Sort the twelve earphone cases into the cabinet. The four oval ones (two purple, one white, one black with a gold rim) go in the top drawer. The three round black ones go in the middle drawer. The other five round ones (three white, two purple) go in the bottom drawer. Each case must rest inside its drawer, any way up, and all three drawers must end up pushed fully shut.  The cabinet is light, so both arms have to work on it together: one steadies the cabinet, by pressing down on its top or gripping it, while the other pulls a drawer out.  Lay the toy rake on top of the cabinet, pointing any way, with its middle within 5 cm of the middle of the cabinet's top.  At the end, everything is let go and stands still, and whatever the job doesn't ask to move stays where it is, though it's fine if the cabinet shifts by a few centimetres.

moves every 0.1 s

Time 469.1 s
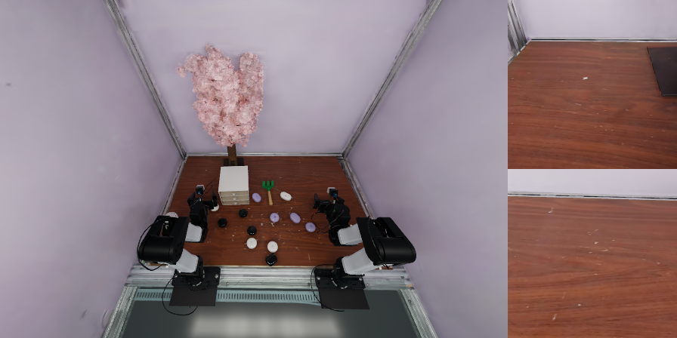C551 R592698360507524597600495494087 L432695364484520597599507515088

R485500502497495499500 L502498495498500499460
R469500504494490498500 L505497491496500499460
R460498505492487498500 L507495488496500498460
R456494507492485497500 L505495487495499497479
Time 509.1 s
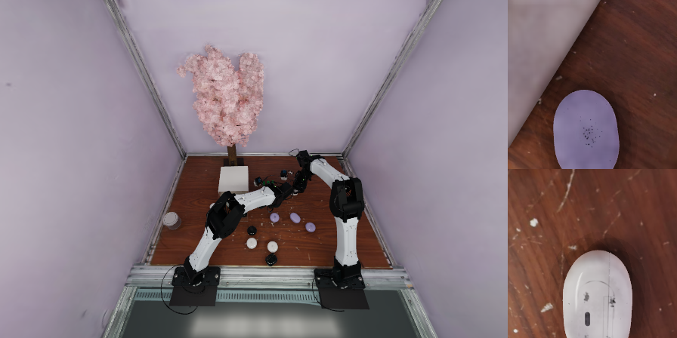C551 R558709379484599505536501593061 L506708364467576556586500551055

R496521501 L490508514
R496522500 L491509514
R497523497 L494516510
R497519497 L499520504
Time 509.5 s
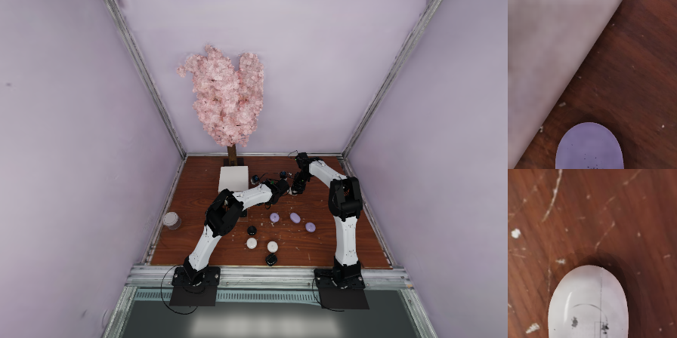C551 R558714380484599506537500593061 L503709368466576555585499553055

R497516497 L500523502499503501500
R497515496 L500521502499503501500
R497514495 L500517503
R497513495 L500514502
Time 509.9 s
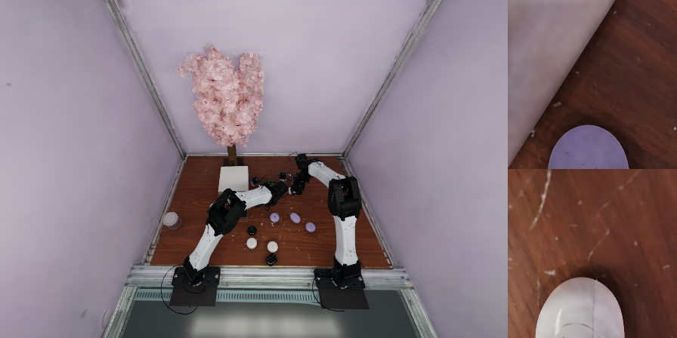C551 R558716381484598507537499593061 L503714369466576555585500553055

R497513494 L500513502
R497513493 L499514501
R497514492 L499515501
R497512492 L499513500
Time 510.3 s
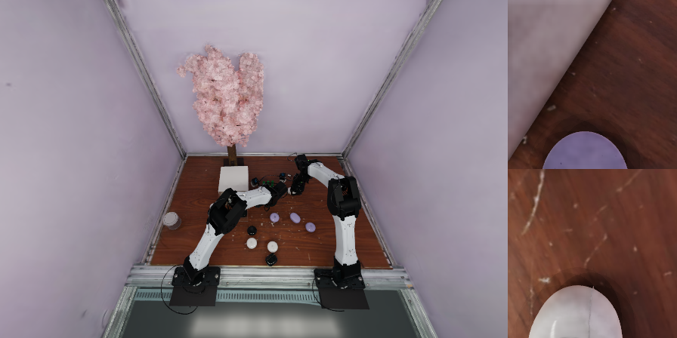C551 R558718381484598507537499593061 L502717370466576556585499553055

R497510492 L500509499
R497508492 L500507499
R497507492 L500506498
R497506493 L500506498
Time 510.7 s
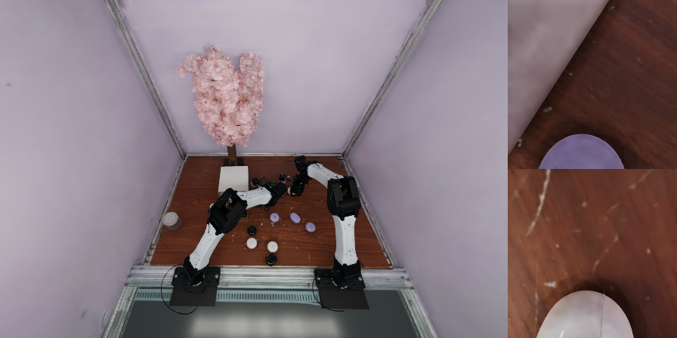C551 R557720380484599506537500593061 L503717370466576556585499552055

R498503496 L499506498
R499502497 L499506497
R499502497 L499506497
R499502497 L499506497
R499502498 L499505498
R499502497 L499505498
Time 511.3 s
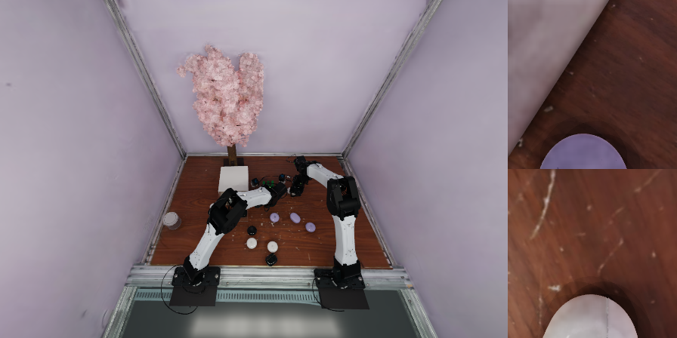C551 R557720380484599506537500593061 L502718370466576556585500552055

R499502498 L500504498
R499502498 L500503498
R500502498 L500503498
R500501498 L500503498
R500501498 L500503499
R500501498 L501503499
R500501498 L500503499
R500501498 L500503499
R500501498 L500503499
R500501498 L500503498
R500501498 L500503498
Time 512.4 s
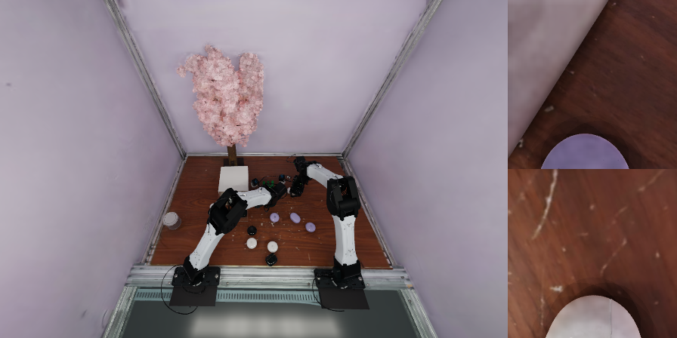C551 R557720379484599506537501593061 L502718370466576556586500552055

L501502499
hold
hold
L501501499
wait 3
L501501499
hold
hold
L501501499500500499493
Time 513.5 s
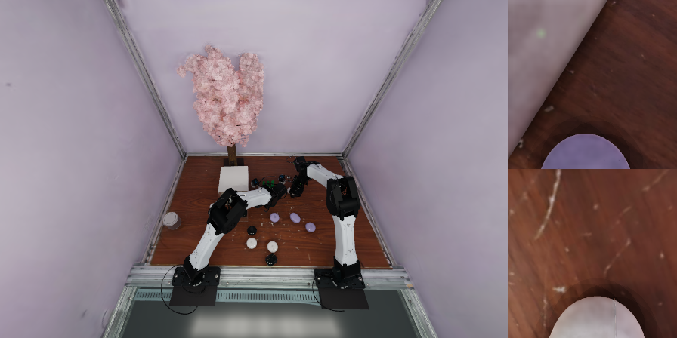C551 R557720379484599505537501593061 L502719370466576556586500551054

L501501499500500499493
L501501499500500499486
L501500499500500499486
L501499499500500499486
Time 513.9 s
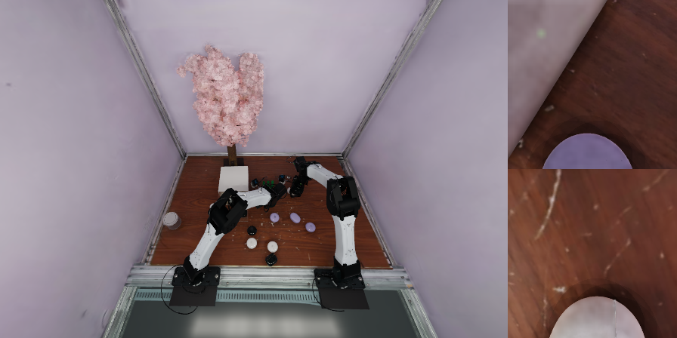C551 R557720379484599505537501593061 L502719370466576556586500551043

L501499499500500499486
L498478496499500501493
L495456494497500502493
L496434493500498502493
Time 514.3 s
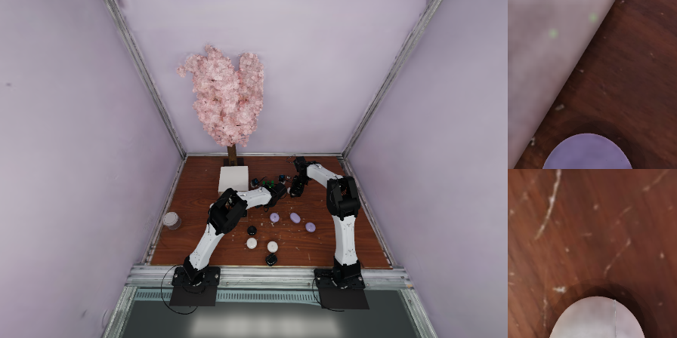C551 R557720379484599505537501593061 L501716369464576554586504551042

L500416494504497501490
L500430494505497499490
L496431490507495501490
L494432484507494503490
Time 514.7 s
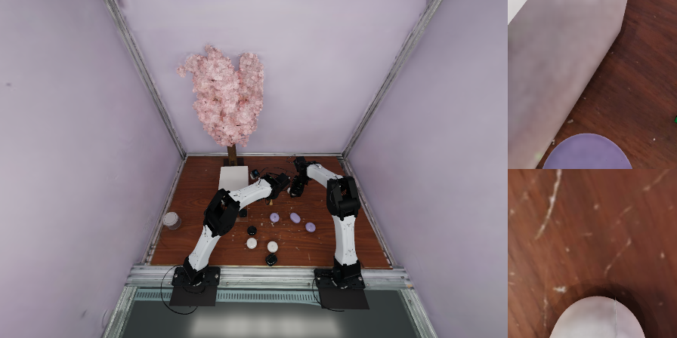C551 R557720379484599505537501593061 L502698369463575555584502554042

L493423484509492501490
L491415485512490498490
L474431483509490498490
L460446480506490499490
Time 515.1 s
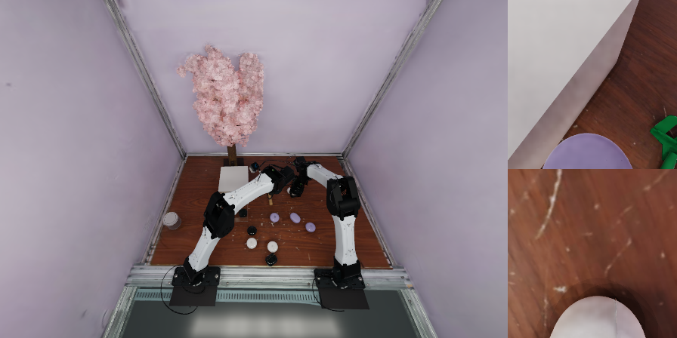C551 R557720379484599505537501593061 L501680366461571558580496559042

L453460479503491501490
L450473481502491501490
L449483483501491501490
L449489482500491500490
